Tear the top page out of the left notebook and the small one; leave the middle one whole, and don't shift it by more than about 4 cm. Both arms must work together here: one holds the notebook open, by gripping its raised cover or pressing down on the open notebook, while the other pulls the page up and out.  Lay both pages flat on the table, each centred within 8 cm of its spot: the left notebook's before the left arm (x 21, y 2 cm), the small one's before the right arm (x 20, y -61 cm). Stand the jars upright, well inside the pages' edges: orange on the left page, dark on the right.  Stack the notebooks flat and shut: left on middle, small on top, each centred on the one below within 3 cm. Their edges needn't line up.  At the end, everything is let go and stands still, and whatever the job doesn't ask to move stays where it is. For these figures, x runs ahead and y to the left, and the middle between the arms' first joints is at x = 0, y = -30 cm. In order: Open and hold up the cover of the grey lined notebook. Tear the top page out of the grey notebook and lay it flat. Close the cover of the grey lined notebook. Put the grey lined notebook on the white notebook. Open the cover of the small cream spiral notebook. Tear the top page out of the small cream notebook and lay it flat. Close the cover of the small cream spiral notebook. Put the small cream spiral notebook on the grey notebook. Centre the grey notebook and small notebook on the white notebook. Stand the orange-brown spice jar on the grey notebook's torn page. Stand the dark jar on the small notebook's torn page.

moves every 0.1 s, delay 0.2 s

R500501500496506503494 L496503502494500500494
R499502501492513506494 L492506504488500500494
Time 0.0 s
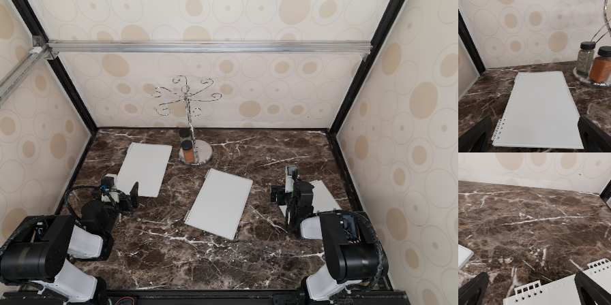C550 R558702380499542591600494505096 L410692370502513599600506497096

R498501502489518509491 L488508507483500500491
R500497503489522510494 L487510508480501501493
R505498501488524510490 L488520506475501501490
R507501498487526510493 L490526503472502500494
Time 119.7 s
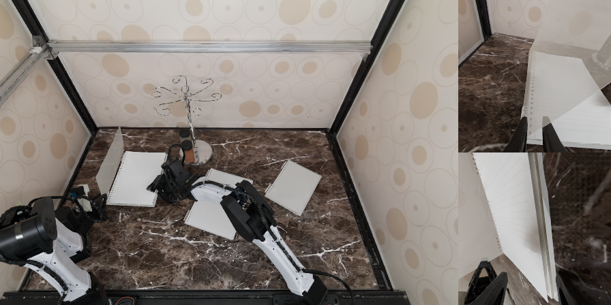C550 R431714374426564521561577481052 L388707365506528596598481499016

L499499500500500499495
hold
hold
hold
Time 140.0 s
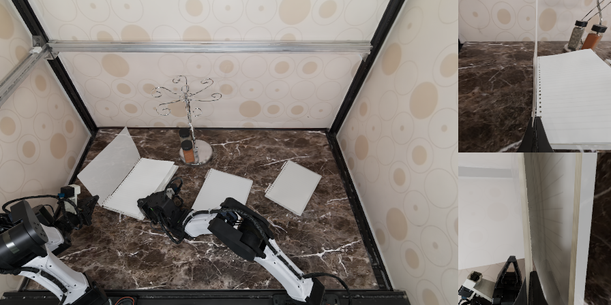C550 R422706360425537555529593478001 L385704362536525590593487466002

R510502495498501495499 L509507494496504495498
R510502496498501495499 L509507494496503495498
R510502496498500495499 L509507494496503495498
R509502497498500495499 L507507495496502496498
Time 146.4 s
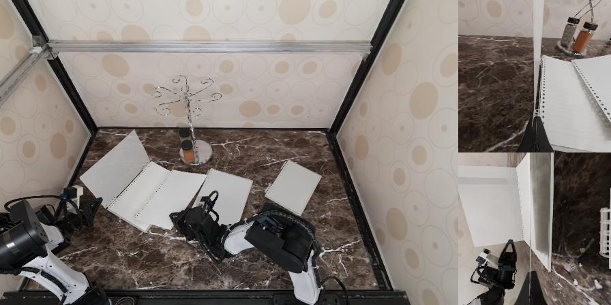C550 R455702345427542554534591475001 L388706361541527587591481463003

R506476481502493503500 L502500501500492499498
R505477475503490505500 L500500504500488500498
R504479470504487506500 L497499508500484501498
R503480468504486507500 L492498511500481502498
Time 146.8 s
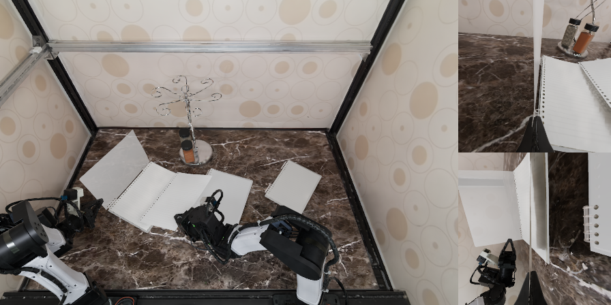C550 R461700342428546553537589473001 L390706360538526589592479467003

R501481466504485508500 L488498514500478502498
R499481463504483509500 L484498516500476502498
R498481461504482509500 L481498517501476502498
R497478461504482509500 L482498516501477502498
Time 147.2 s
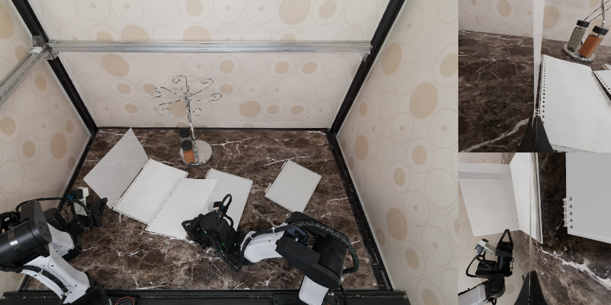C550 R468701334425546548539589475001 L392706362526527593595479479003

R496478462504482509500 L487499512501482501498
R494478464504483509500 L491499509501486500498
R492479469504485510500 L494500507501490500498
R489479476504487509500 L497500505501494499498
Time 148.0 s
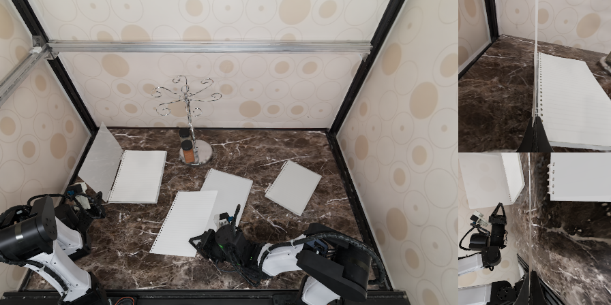C550 R474701322418545536541589481001 L385706367500528596598482505002

R489479480504489509500 L504500503
R490479480504489509500 L504500503501500499498
R490479483504490509500 L503499503
R488479484504491508500 L503499502
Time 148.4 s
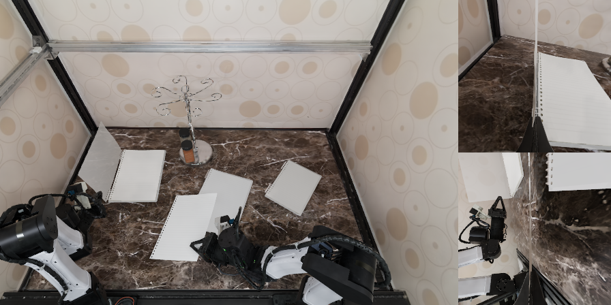C550 R475701319417545534541590482001 L386707368499528596598482506002

R487479487504491508500 L502499501
R487479489504492508500
R487479490504492508500
R487479490504492508500
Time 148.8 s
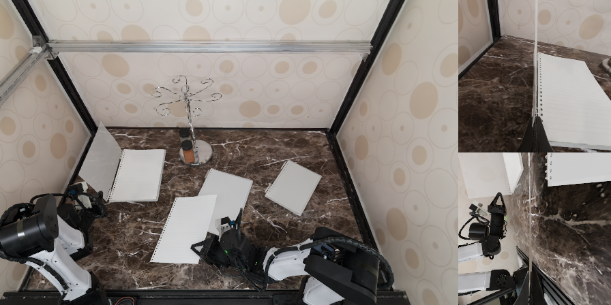C550 R475701317416544532541590482001 L386707368499528596598481507002

R488479492504493508500
R490480496504496507500
R492481501505499507500
R493482505505500506500
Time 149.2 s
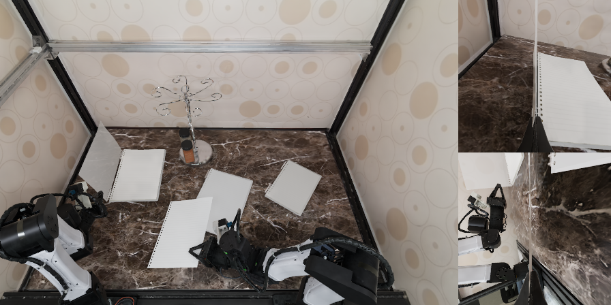C550 R474700314414543526540590484001 L386707368499528596598481507002

R495486506504501505500
R497490506503501503500
R498492505502502502500
R498495505
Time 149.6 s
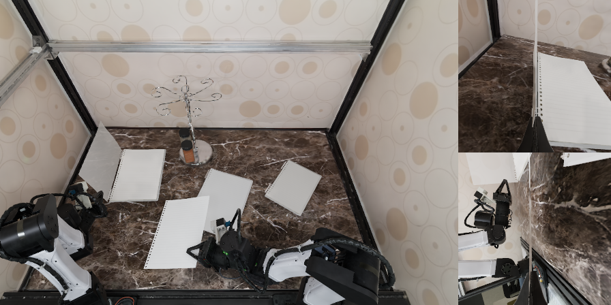C550 R473697313412539526537592486001 L386707368499528596598481507002

R499498503
R501501503
R501502502
R501502502
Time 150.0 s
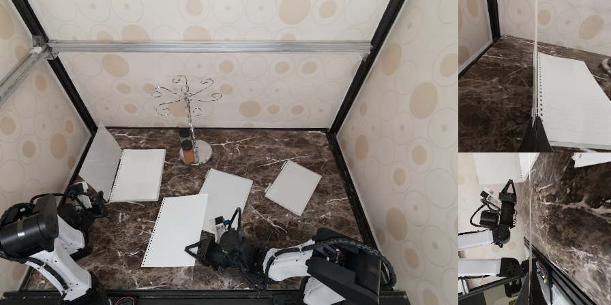C550 R472695314411537526535593487001 L386707368499528596598481507002

R501502501
R501502501
R501502500
R501502500
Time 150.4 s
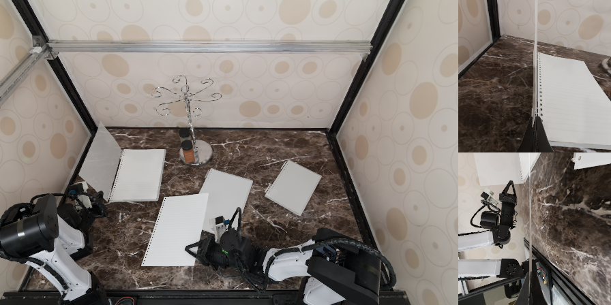C550 R472695314411537527535593487001 L386707368499528596598481507002

R501502500
R501502499
R500502499
hold
hold
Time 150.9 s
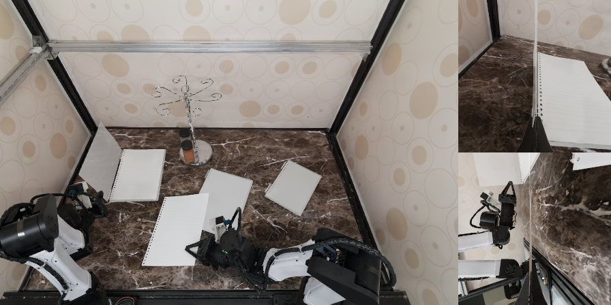C550 R472695314411537527535593487001 L386707368499528596598481507002

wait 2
L499500500500500501528
L499500500500500501528
L500500500500500500520
L501503498
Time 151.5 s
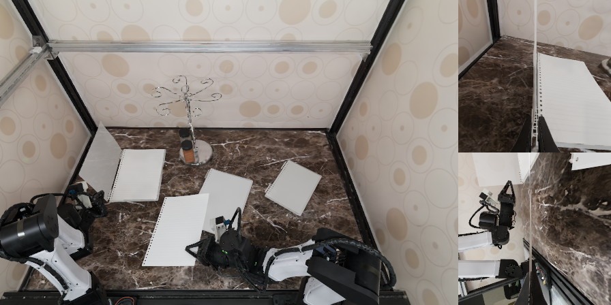C550 R472696314411538527535593487001 L386706369499526596598481506029

L501504498
L501504498
L501486497497500505511
L501467496496500510511
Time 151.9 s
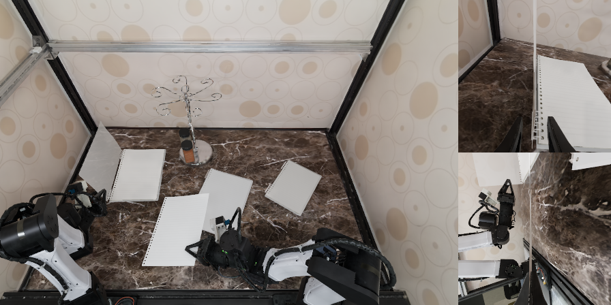C550 R472696314411538527535593487001 L386705369499526597598481506029

L505452497495501514518
L509453498493501516513
L522485498487501509518
L533512497482501503512
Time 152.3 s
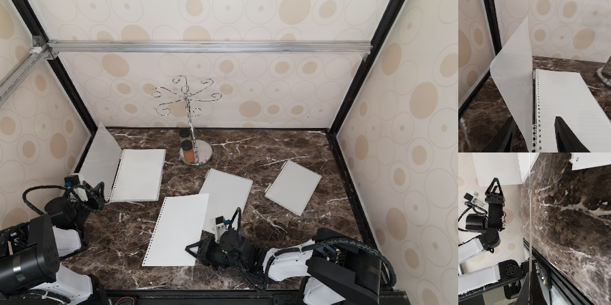C550 R472696314411538527535593487001 L387686370497519598600496504052

L528524496483500499507
L528520497485502500509
L529510499488503501509
L524503500492503501505
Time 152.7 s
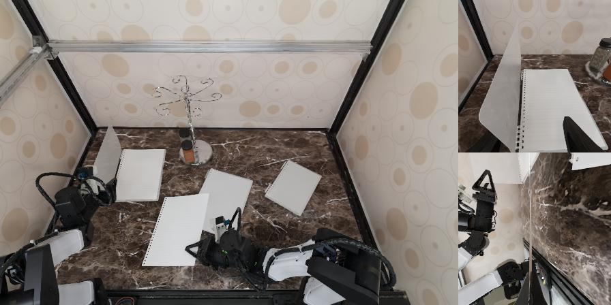C550 R472696314411538527535593487001 L398689369501533594600498500068

L528504499492507501506
L530509498491509501506
L526507498492508501500
L527516497490512502500
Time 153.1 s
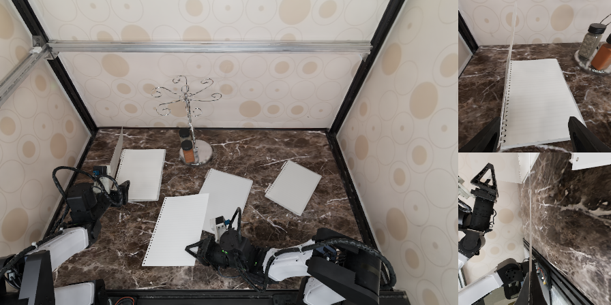C550 R472696314411538527535593487001 L408691370507541591600499493078

L525526496488515503500
L520523496490513503500
L520527494489515503500
L519528494490516503500
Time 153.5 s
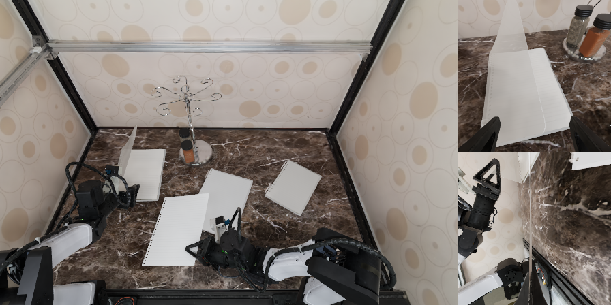C550 R472696314411538527535593487001 L415698369516550585598499482078

L517534495488517504500
L515537495487516504500
L509532495486513504500
L504528497486509505500
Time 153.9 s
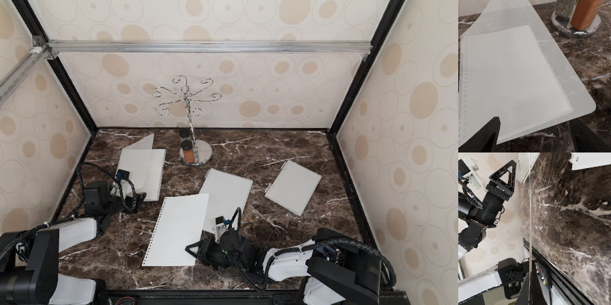C550 R472696314411538527535593487001 L418708368524561575595500470078

L501498497489506504500
L499472496492503502500
L487466497489497502491
L476471496485492502491
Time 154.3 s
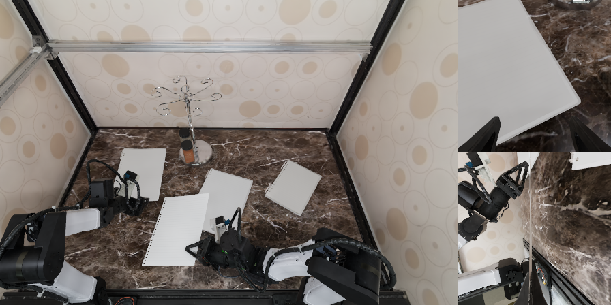C550 R472696314411538527535593487001 L419711369526570567593500464078

L466494493478487503485
L460511487473484503490
L460521485470483503485
L460520486471482502490
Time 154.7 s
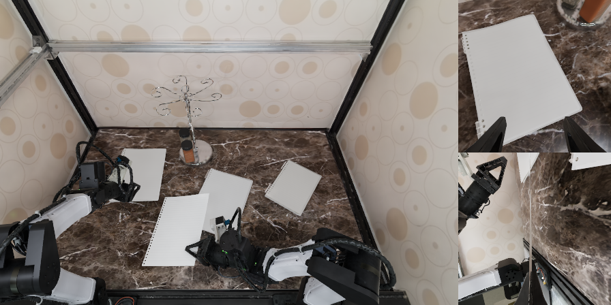C550 R472696314411538527535593487001 L411701373518576563596500472060

L463515487474483502486
L467511487477485502490
L473510486479487502495
L483508485484490501500
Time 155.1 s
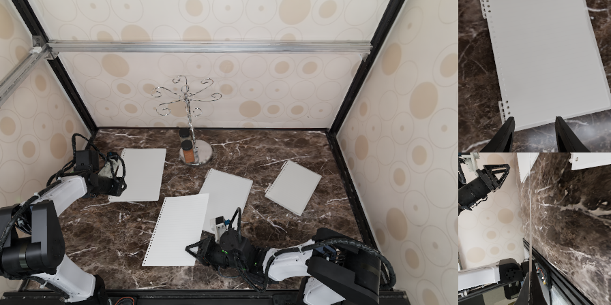C550 R472696314411538527535593487001 L399704374507588546599499488042

L486507485486491500490
L487505486487492500490
L485504490489492500495
L486504490489493500500
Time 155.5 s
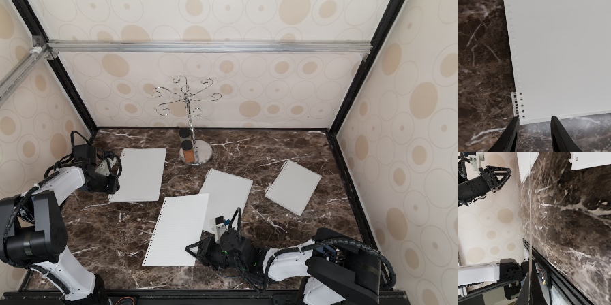C550 R472696314411538527535593487001 L395706373503593537600499495032

L488504489490493500500
L489503490490493500500
L489503490490493500500
L490502490491494500500
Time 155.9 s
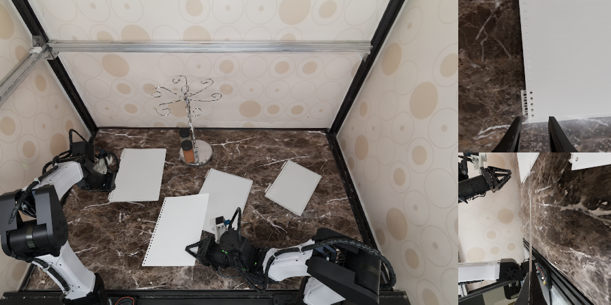C550 R472696314411538527535593487001 L391706373500595531600500500032

L493502489493496499500
L496502488494497499500
L497502489494497499500
L498501490495497499500
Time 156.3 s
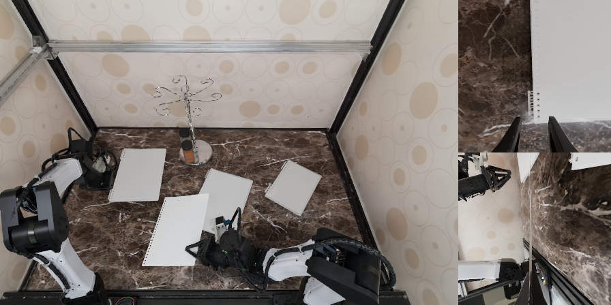C550 R472696314411538527535593487001 L389707374499596529600500503032

L498501490495498499500
L498501492496498499500
L498501495497499500500
L499501498
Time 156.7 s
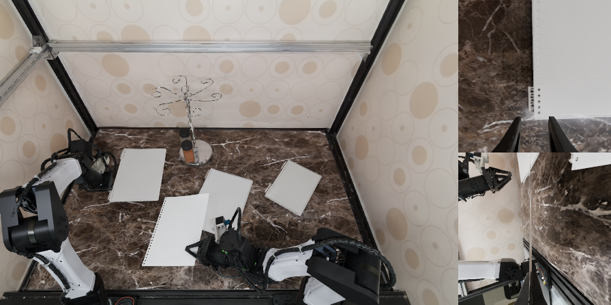C550 R472696314411538527535593487001 L389707372499597526600500505032

L500500499
hold
hold
hold
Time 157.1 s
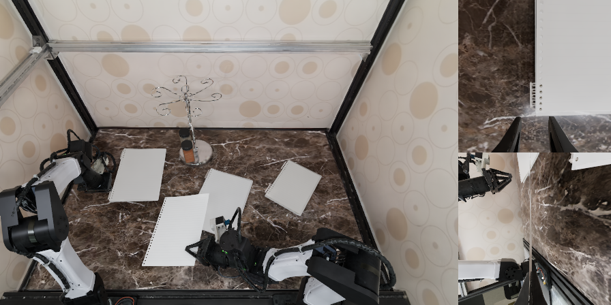C550 R472696314411538527535593487001 L389707371499597524600500505032

hold
R485501499 L500507502
R470502497501499500500 L499515502
R464502497 L499519502
R462499496501499501500 L499524500
R462498498 L499526499
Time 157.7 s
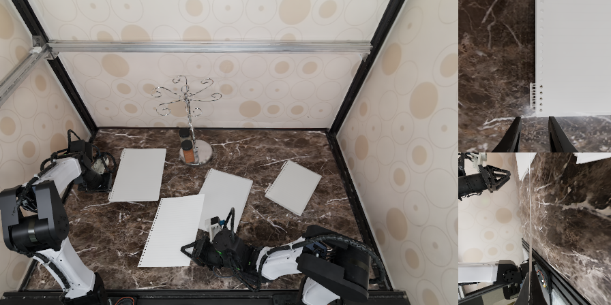C550 R465697313412539525537592488001 L389709372499597524600500505032

R464498499 L499524499
R463501498500500501500 L499522500
R462504498 L499519500
R465504497 L499516499
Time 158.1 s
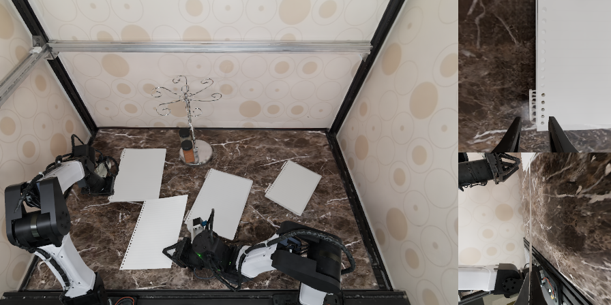C550 R452697313411538524536593489001 L389715372499597523600500505032

R464506496 L499513498
R464507495500500498500 L500509497
R466509497 L500507497
R466512496499500497500 L500507495
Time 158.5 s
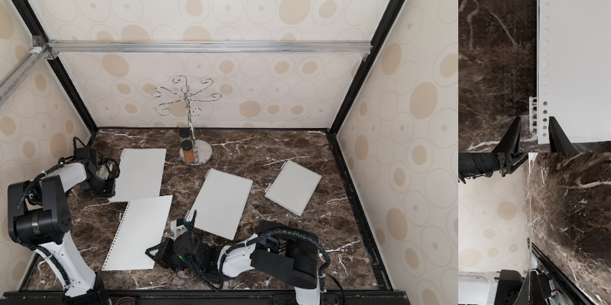C550 R438696312409535524533594490001 L388717372499597524600500505032

R465513495499500496500 L500507495
R467514495499500496500 L501507495
R470520494499500495500 L501506496
R474527495499500495500 L500505497
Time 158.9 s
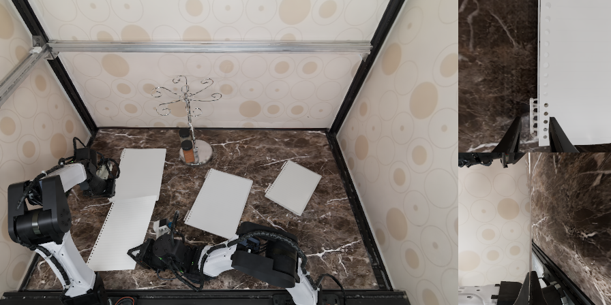C550 R425697311409534523532594490001 L388718372499597524600500505032

R484534496499500495500 L500505497
R494538497499501495500 L501504497
R501528497500501496514 L501504497
R501514498500501499510 L500504497
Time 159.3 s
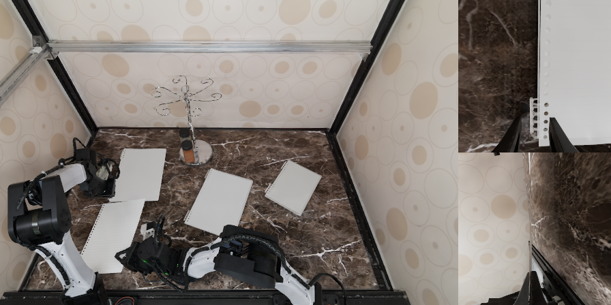C550 R418705310410537522535593490001 L388718372499597525600500505032

R502510498500501498506 L500504497
R501507498 L501504497
R501506498 L501504497
R501507497 L500504497
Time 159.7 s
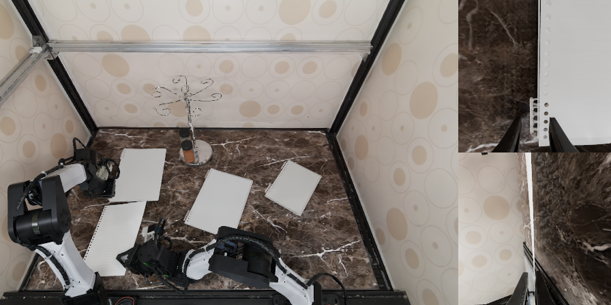C550 R418706310410537522535593490010 L388718372499597525600500505032

R501506497 L501504497
R502509498498500491523 L501504497
R502511500496500483523 L500504497
R502512500494500477535 L500504497
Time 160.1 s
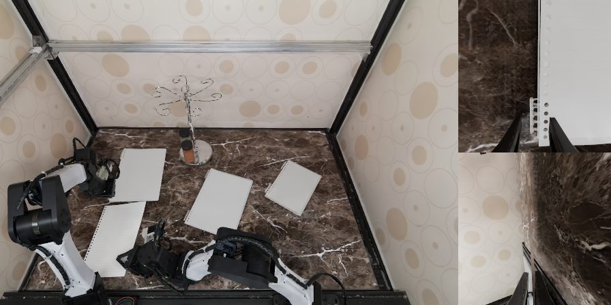C550 R418708309410538523537592490020 L388718372499597525600500505032

R504510500494499474523 L501504497
R515509497495499477517 L501504497
R524509495496499482506 L500504497
R528506494497499487500 L500504497
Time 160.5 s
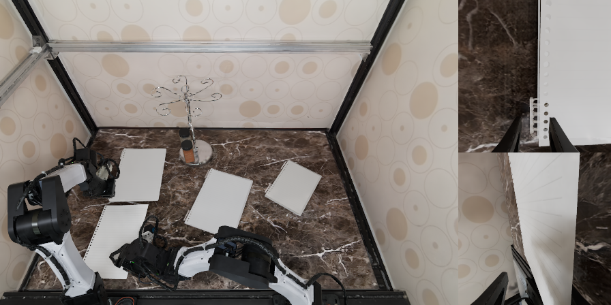C550 R416710310419555521553584486057 L388718372499597525600500505032

R525496495498499492500 L501504497
R521491496498499495500 L500504497
R518490496499499497500 L501504497
R516489496 L501505497
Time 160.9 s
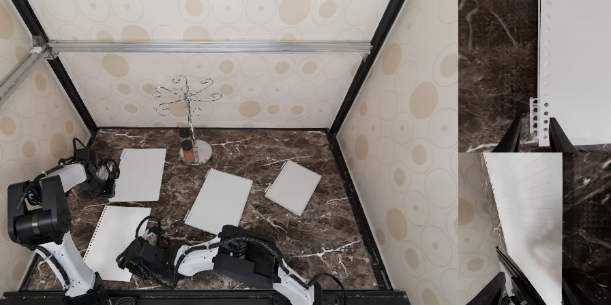C550 R423714309425563520561577485059 L388718372499597525600500505032

R515489496 L500504497
R514488496 L501504497
R511488497 L501504497
R508488498 L501504497
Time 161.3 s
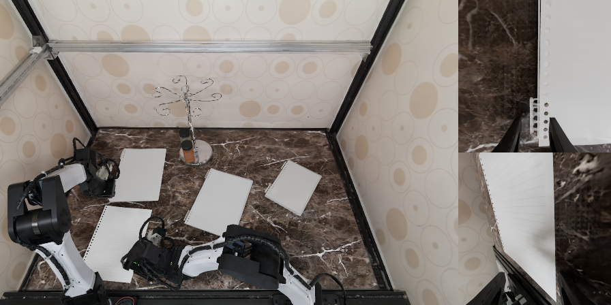C550 R426714308426565519563576484059 L388718372499597525600500505032

R505488498 L500504497
R505488498 L501504497
R505488498 L501504497
R503488499 L500504497
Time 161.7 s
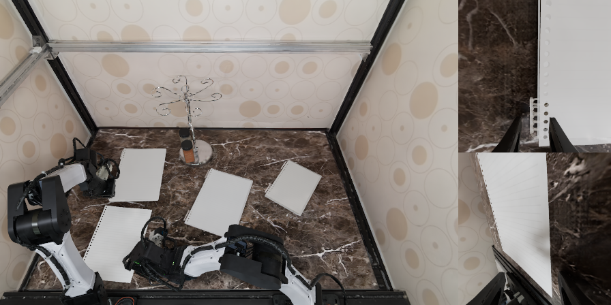C550 R427714308426565519563576484059 L388718372499597525600500505032

R502492499 L500504497
R502498499 L501504497
R502503499 L501504497
R502504500 L501504497
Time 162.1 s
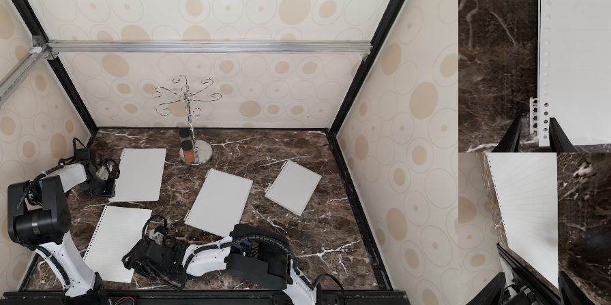C550 R428710307425564519562577484059 L388718372499597525600500505032

R501503500 L500504497
R500502501 L501504497
L501504497
L500504497
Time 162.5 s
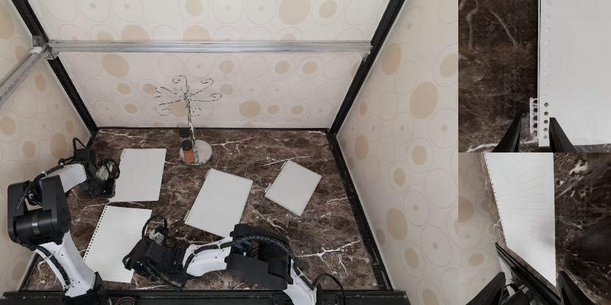C550 R428710307426565518563576484059 L388718372499597525600500505032

R507488500 L501504497499500500468
R513474498 L501504497499500500468
R517464498 L499504496499500501487
R521458502500502502500 L499503496499500500495
R527463506500503502500 L499503497499500500495
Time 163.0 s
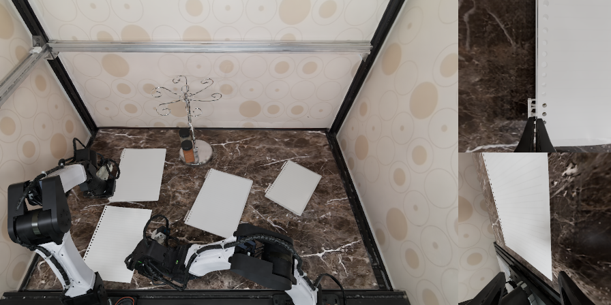C550 R431706306426565518563576484059 L389718372500597525600499505005

R532475507500503499500 L499503497499500500495
R536485514500505498493 L499503497
R537488518500506499493 L499503496
R537491519500506499500 L499503497
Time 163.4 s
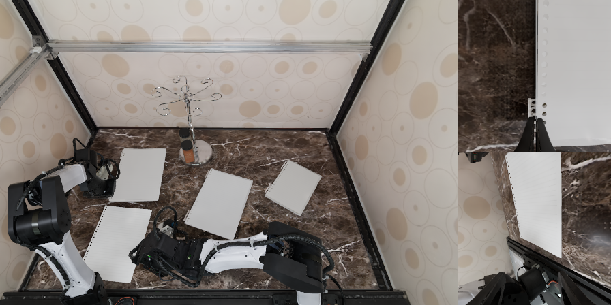C550 R440693308425563520560578484057 L389718372500597525600499505005

R537490520500506500500 L499503497
R536489520501506501500 L499503497
R535490519501506501500 L499503497
R535490519501506501491 L499503497
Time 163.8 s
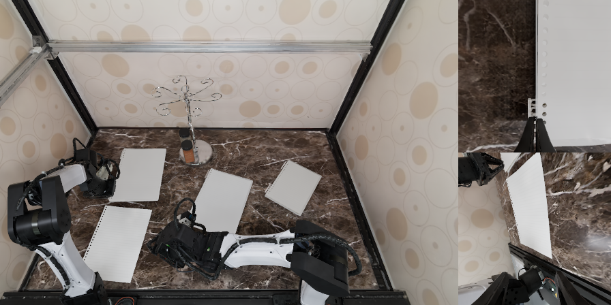C550 R452690314426563525559578479053 L389718372500597525600499505005

R535490519501506501491 L499503497
R533491517500505501495 L499503497
R523494512500503501500 L499503497
R518496509500502500495 L499503497
